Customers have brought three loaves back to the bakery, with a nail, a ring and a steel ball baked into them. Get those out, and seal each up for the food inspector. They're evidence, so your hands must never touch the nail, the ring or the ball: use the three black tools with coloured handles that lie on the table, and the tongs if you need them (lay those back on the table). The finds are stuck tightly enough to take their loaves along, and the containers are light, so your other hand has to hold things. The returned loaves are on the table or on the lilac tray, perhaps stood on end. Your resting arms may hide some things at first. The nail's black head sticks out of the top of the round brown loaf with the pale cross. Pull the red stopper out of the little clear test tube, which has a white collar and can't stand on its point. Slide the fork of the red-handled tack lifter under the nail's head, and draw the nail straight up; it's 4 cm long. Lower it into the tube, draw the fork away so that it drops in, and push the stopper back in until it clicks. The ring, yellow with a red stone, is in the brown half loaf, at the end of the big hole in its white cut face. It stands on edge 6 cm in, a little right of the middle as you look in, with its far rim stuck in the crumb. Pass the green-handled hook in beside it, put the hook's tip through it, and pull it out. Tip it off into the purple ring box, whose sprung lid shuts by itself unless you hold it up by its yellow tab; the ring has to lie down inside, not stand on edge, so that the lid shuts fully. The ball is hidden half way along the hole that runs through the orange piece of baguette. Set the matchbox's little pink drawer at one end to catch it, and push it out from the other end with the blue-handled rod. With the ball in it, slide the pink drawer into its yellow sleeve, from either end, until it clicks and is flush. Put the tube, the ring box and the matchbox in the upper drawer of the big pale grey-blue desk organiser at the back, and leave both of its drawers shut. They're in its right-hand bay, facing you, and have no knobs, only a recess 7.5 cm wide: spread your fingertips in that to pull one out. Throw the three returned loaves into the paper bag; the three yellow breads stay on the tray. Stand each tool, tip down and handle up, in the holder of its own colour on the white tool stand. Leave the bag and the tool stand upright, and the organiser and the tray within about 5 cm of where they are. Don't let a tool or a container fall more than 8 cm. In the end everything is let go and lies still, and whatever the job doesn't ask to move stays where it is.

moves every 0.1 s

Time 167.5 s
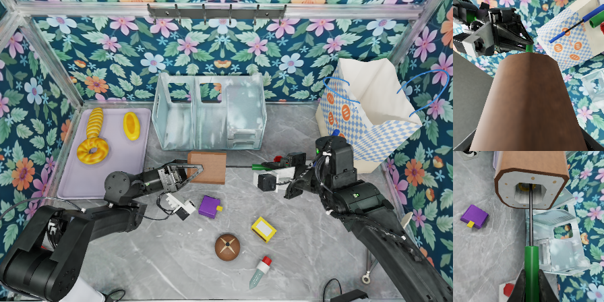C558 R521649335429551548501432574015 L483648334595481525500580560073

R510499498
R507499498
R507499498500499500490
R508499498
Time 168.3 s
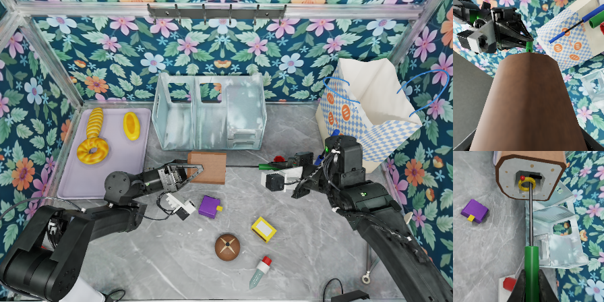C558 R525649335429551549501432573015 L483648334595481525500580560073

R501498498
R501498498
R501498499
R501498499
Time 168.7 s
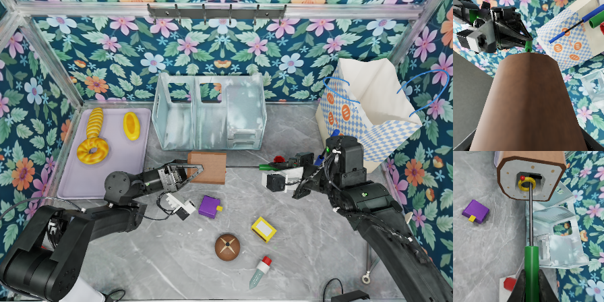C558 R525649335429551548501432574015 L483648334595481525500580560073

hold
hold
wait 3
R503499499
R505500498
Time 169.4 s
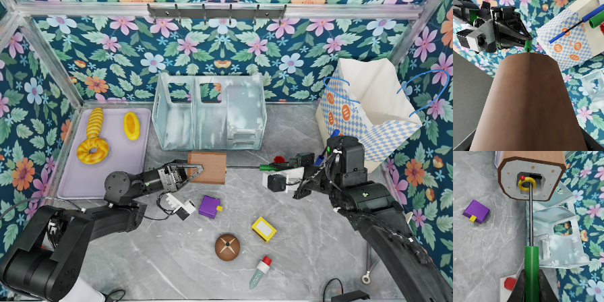C558 R526649335429551548501432574015 L483648334595481525500580560073

R508500497
R509502496499499500490
R511504496
R513505496498498500490
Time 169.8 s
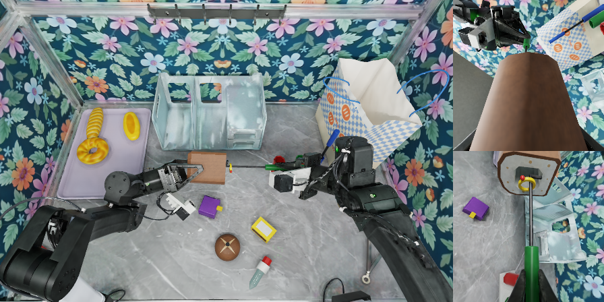C558 R529648334429551549502432573015 L483648334595481525500580560073

R514505497
R513504498499498500490
R511502498
R506502498
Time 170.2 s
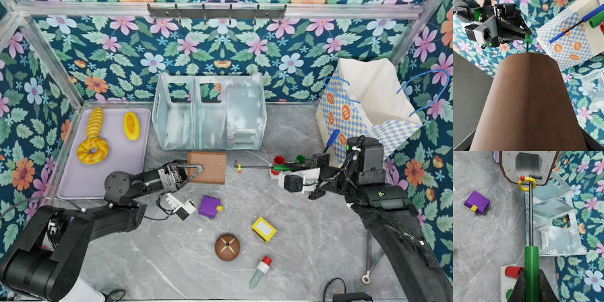C558 R535649334429551549502432573015 L483648334595481525500580560073

R505501498500499500490
R505500499
R507500500
R507500500
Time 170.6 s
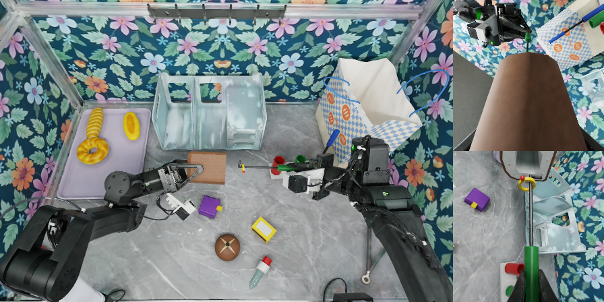C558 R537649335429551549502432573015 L483648334595481525500580560073

R506500500
R503500500
hold
hold
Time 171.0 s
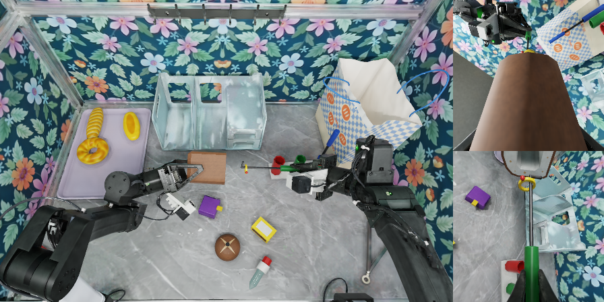C558 R538649334429551549502432573015 L483648334595481525500580560073

hold
hold
hold
hold
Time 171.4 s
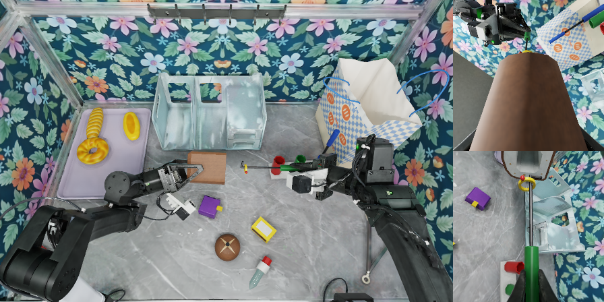C558 R538648334429550549501432573015 L483648334595481525500580560073

hold
hold
hold
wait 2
R507510490499505496490
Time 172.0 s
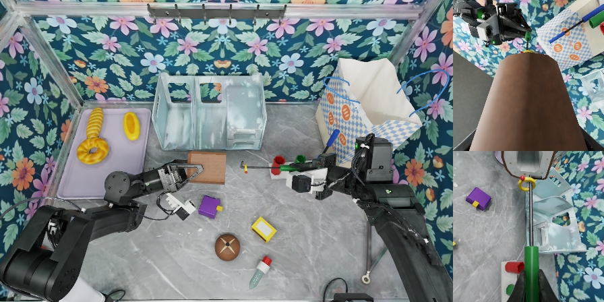C558 R538649335429551548501432573015 L483648334595481525500580560073

R513521480497509492490
R519532470495512488490
R523538466493514486490
R525542467492516485490 L504506504488498496490
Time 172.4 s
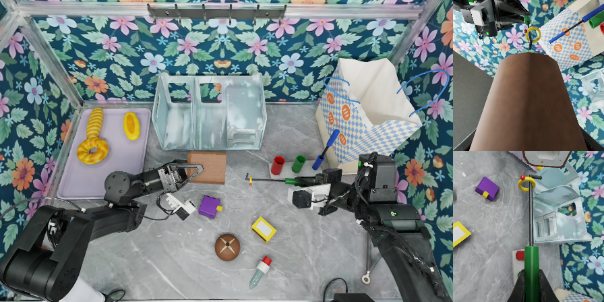C558 R543654326438557553502433574015 L483648335595481525500581559073

R526545468491516484490 L509512508475496492490
R527547467491517484490 L512518512464493489490
R527546467491517484490 L514518514459492486490
R528546467491517484490 L513519517457490485490
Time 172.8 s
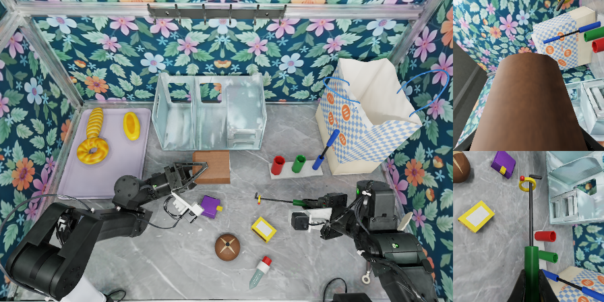C558 R549665316453568557503437577015 L486653337592482535507595532073

R528545467491518484490 L512520520456489485490
R523534478492514488490 L511522521455488484490
R517524488494511491490 L511522520455487483490
R513515497496508494490 L511523520456486482490
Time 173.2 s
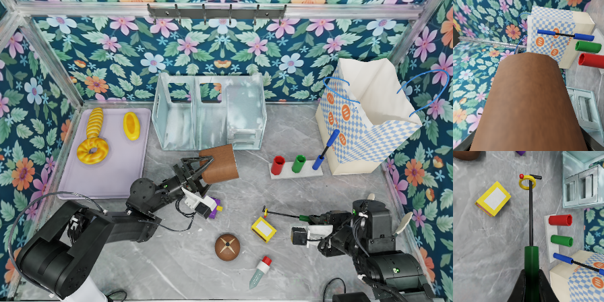C558 R553671309465573558504439579015 L490660341585487552520597491073

R509513499497506496490 L511524520456485482490
R507512499497504497490 L511524520458484481490
R506512499497504497490 L512521521459483481490
R504509499498503498490 L514518523462481479490
